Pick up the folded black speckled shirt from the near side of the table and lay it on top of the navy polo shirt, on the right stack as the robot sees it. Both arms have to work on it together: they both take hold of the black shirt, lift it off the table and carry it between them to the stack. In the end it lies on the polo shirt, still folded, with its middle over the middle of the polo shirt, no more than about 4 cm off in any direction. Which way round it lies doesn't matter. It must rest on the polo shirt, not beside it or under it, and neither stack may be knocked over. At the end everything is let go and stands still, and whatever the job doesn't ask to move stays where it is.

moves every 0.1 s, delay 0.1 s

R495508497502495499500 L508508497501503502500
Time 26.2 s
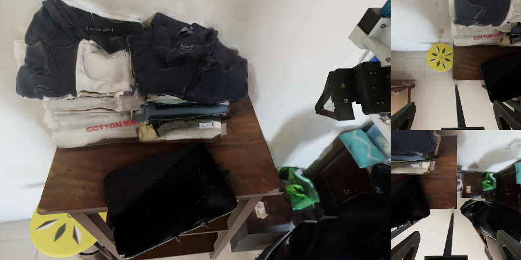C551 R565565316497589545599498512094 L419565298495588546599500512094

R490515495505491498500 L516516494502506505500
R479526490510482495500 L532528487504511509500
R471527489517475494500 L541529483509515514500
R466527490522469493500 L545529482512517517500
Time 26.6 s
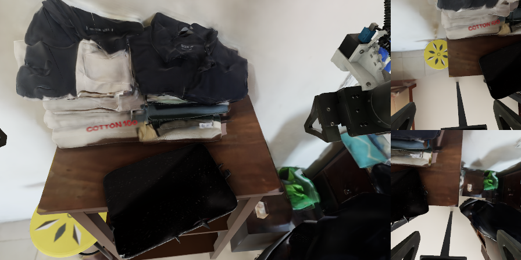C551 R562575312495590543598496521094 L427575295497590544600503501094

R465526495524467493500 L542528485514516517500
R462524499525464493500 L540528490515514517500
R460523500526463493500 L539529491515513517500
R460521500526462494500 L537527492516512517500
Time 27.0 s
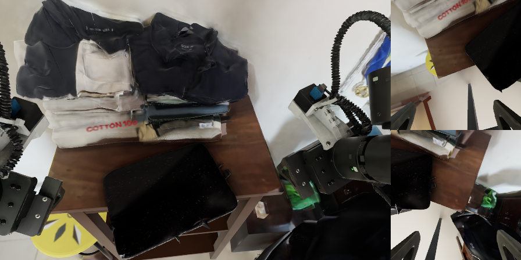C551 R552590305486583553585483549094 L445590286496586551594521473094

R460519499527461494500 L535525493517511516500
R462517499527461494500 L532522495517510515500
R462516498527460494500 L531521496517510514500
R463514498527460495500 L529519497517510514500
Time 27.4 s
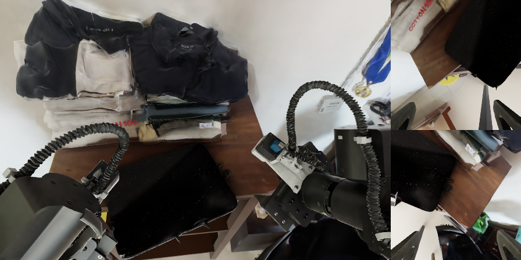C551 R543603301471575560560466572094 L460602280495580559578540453094

R464512497527459495500 L528521497516511514500
R466511496527459495500 L526522498515512514500
R467510495527458495500 L524522498515513514500
R470510495527458495500 L521519499515515513500
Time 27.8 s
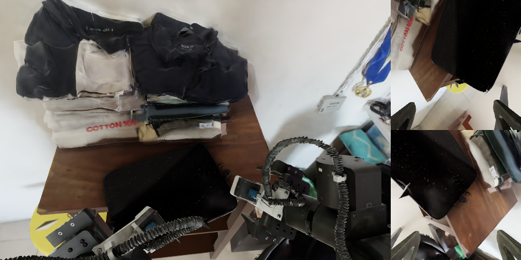C551 R535613298455568558529449581094 L471613276494573568558558443094

R473510495527457495500 L520518500514517513500
R478509496526460495500 L515516501513516513500
R481510496524461496500 L512515502513516513500
R484504496521467498500 L508510503511514511500
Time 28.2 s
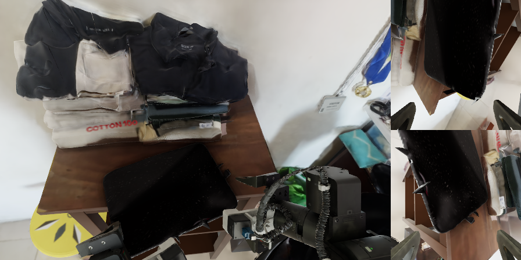C551 R530621296440562550494434575094 L477622274498567575537570439094

R487500497519472499500 L505506503510511509500
R489495497515480501500 L504499504508507505500
R491493497511486503500 L502497504507504503500
R493493496507491504500 L499496504505501502500
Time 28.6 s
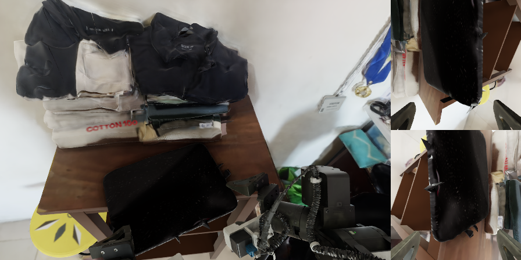C551 R528625295432559543475426562094 L479625273503563578525575439094

R494495496503494504500 L498496504505500502500
R495496495501496504500 L497496503504499502500
R495496495500496504500 L496497503504499502500
R496497496500497503500 L496498502503499502500
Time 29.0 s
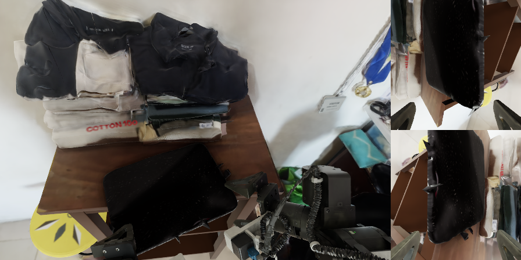C551 R528624295430557543473423558094 L479625274503561579524577440094

R497498497 L497499501
R499499498
hold
hold
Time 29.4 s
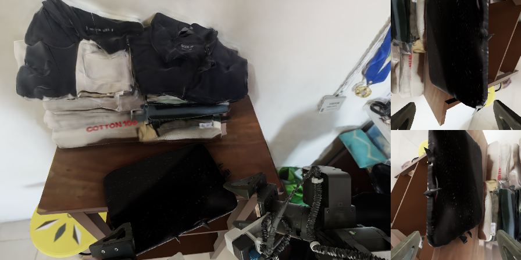C551 R527623295427555541473422557094 L479624274502559581523578442094

hold
hold
R499512502500501500500 L498513502
R498524505501501501500 L497524504501500501500
R498521505 L498521504
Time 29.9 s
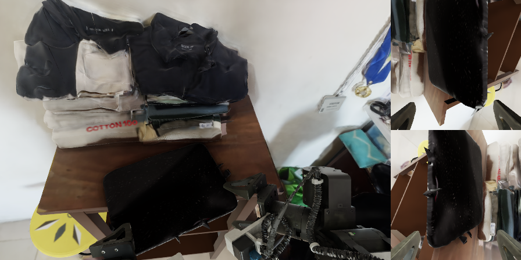C551 R527625294427555541474422557094 L478626274501559581522579442094

R497518511503501501500 L502517508502500498500
R495508519508501501500 L505511513504500495500
R494510520508501502500 L502514514504499496500
R494510517506501501500 L503512513503500496500
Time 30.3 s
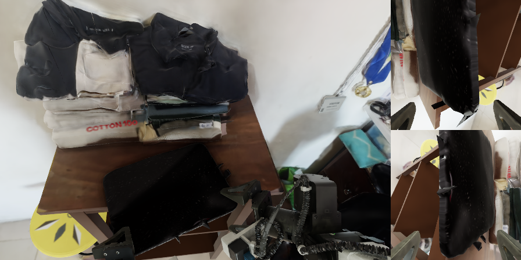C551 R526633295427555540474423559094 L475634275499559581518580442094

R496504516507501501500 L507504511503500495500
R495497519508501501474 L508501511503500494473
R496499516506502501474 L506501510502501495473
R495502514504502501486 L503503510502500496486
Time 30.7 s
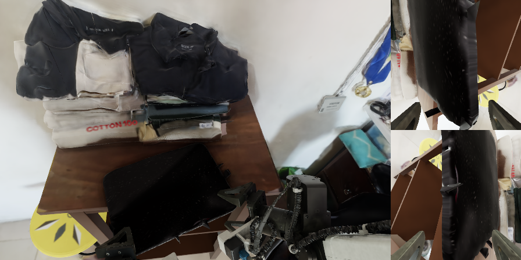C551 R525637298426554541474422557076 L475637278500557582519581444075

R496502514504502500500 L503504510501500497500
R496503513504502500500 L504504510501501496500
R497502514504502500500 L504503509501501496500
R498501512503502499500 L505502506500501496500
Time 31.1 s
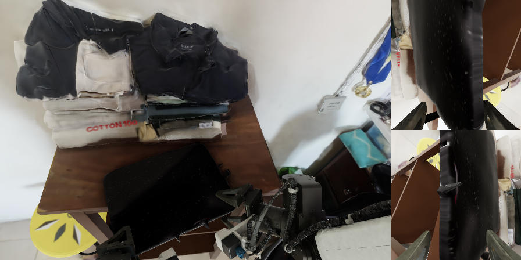C551 R524639299425552541475421555069 L473639280498555583519582446068

R499499511503503499500 L508500504499502496500
R499498510502503499500 L508500503499502496500
R500499509502503499500 L507500503499501496500
R500500508501503499500 L506501502498501496500
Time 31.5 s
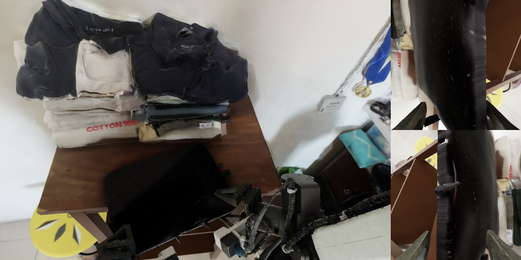C551 R523638300425551542476419554069 L474639281499554584519583447068

R500501508500503499500 L505501502498501496500
R501501506 L504501501499501497500
R501500506 L504500500
R501499506 L502500500
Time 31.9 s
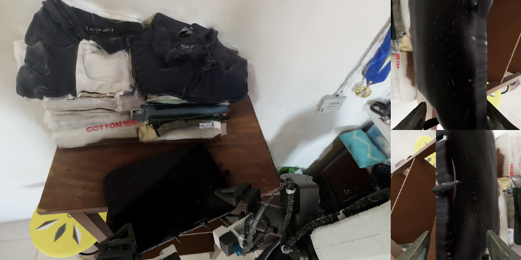C551 R523639301426552543476420555069 L475639282501555584521582446068

R500499504
R500499502
hold
R499500500500499500494 L499500500500500500494
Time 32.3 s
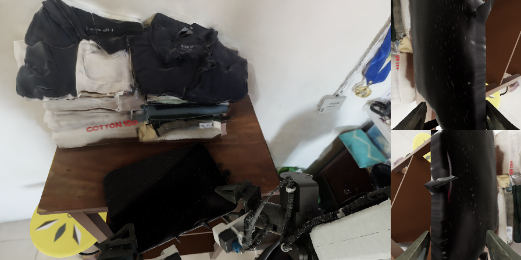C551 R524639302427551544476420555069 L475639282502555583521581446068

R500500500500499500494 L499500500500500500494
R500500499500499500488 L499500500500500500488
R500501498500499500488 L500500500500499500488
R500501497500499500488 L500499500500499500488
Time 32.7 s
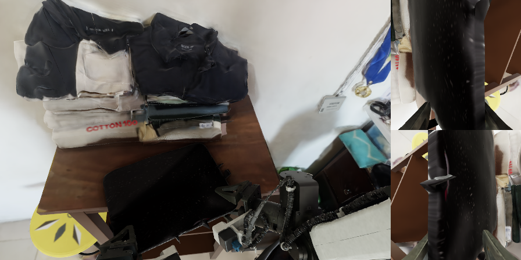C551 R524638303427551545476419554056 L475640281502555583521581446056

R500501498500499500488 L500499501500499500488
R500501498500499500488 L500499501500499500488
R500501498500499500488 L500499501500499500488
R499501498500499500488 L500499501500499500488
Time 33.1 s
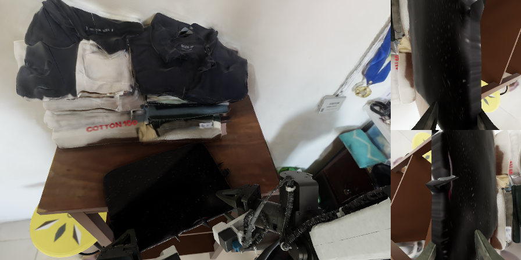C551 R524639303427551544476419554038 L475640281502555583521581445038

R499500498500499500488 L500499501500499500488
R499500498500500500488 L500499501500499500488
R500500499500500500488 L500499501500499500488
R500500499499500500488 L500499501500500500488
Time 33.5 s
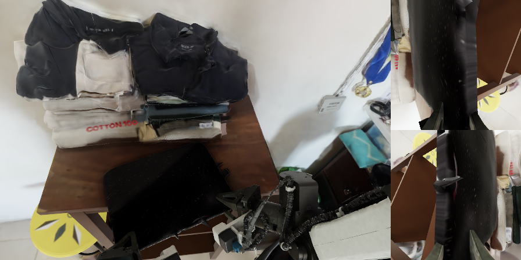C551 R524639302426551544476419553026 L475640281502555583521581445026

R500500498499500500488 L500499500500500500488
R500501498498501500494 L501500500500500500488
R500501498498501500494 L501500500500500499494
R501501498498501500494 L501500500500500499494
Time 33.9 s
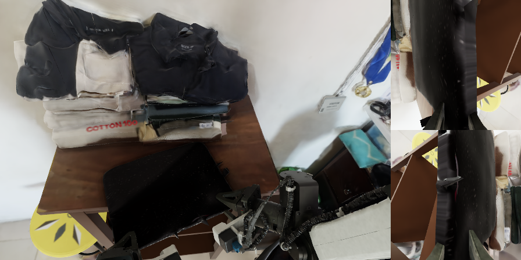C551 R523638303426551544476419553025 L475639282501555584520582446024

R501492495498502500504 L501491499500502499494
R502484492498504500500 L500482499500503499504
R505466487499507501500 L500463499501507500500
R507456482499510501504 L501451499502510503504
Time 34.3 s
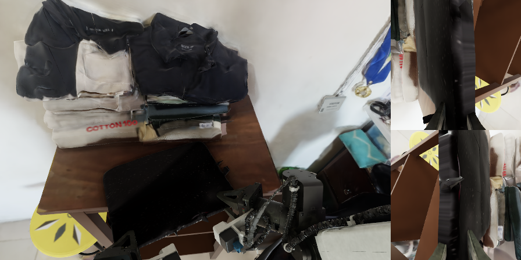C551 R523633302426549547477417550021 L475636282502554584522582447022

R510452479499512502500 L502443500504512505500
R511456478497512502504 L503442500506514509504
R512459481497512503504 L504441504510514511500
R511452487502512504500 L505438508514514512500
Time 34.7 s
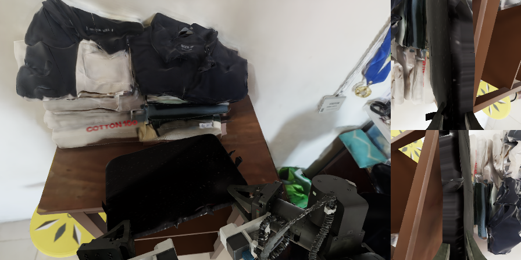C551 R526613298430539560484410540016 L475618282511549586519584450020

R511452494507511505504 L507439513519512511500
R511452498511510505500 L509440515523511510500
R511455504515509506500 L511443518526510509500
R512453507519509506500 L512442520528509507500
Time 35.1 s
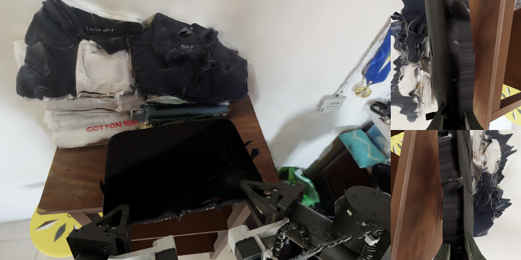C551 R528600295435530570491406532016 L476604285516539591505592460020

R511453510523508507500 L513442521531508504500
R510452512525506507500 L513444520532508502500
R509459512524505506500 L513450517530507501500
R508466511521504506500 L512453514528506500500
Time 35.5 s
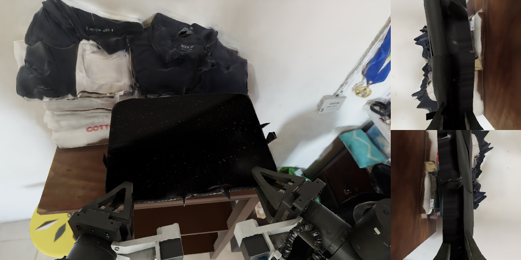C551 R531590297439513578496401514015 L479593292520520596497598480020

R506473507516503505500 L510461507522505499500
R503477504512502504500 L508467502517505497500
R502480502509501504500 L506470498514505496500
R502485501506501504500 L506475498511504496500
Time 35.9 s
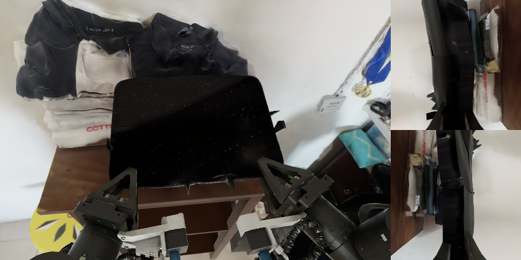C551 R532586299440503580497400502015 L480589295521509597493599492020

R502488501504501503500 L506479497510505496500
R502490501503501503500 L506481497509505496500
R501491501503500503500 L506482497508504496500
R501493501502501503500 L506484497506504496500
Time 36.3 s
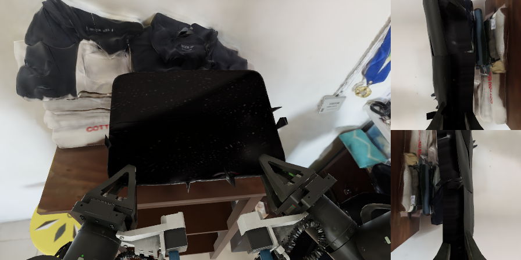C551 R532584299440500580498400499015 L480587295521505598494600497020

R501496501 L505487498505504497500
L504491498503503497500
L504494498502503497500
R501502500 L504495498501503498500
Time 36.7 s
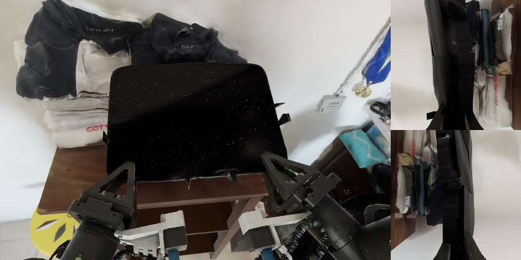C551 R533582299440496580501400496015 L480584295522501598495600501020

R501503500 L504497498501502498500
R501503500 L503497498
R500504500 L503498499
R500504501 L503499499
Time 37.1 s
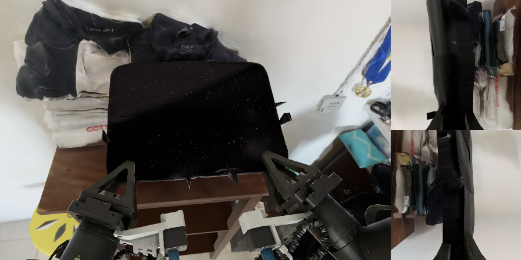C551 R533581299441496580501400496015 L480584295523499597496600502020

R500504501 L503499499
R500504500 L502500499
R500504500 L502500499
R500503500 L502500499
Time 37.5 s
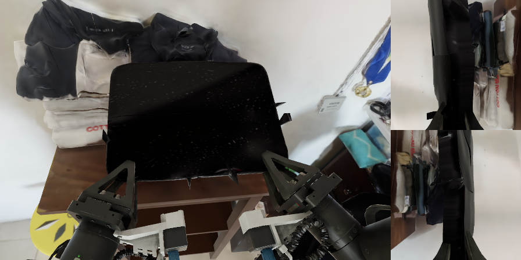C551 R533582299441496581501400496016 L480583295523499597496600502020

R500502500 L502500499
hold
hold
hold
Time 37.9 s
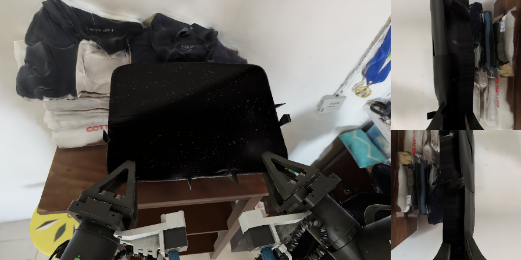C551 R533582299441497581501400497016 L480583295523499597496600502020

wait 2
R503493509503499500500 L504494507503500501500
R506487518506498500500 L508488515506499501500
R506481530509497501500 L509482527508499502500
R506474536512497501500 L509476536509499502500
